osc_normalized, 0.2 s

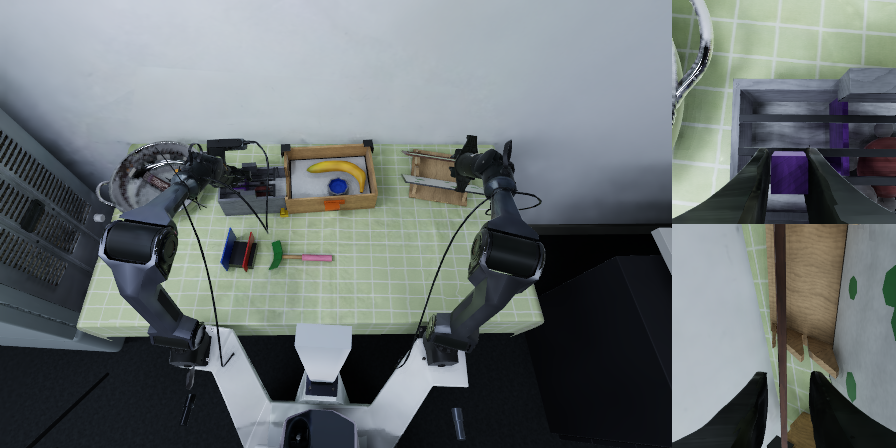R 445 -372 168, 64 5 -77, -76 14 -63, 21. L 426 252 116, 47 4 -88, 7 -100 0, 18. Camera -142 -29 938, 46 -2 -89, 0 -100 2

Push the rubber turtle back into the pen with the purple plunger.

[0.000, 0.000, 0.000, 0.000, 0.000, 0.000, 0.59, 0.010, -0.112, 0.001, 0.000, 0.000, 0.000, 0.90]
